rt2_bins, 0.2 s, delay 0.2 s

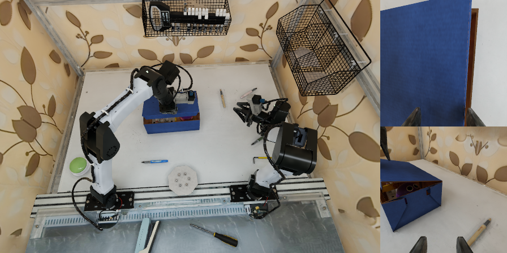R 349 -268 146, 62 78 -10, 78 -62 0, 30. L 349 18 166, 15 -25 -96, -99 -3 -15, 47. Camera -141 -33 889, 48 -2 -88, -6 -100 -1

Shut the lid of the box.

0 128 128 128 128 128 128 171 128 128 123 127 127 128 124
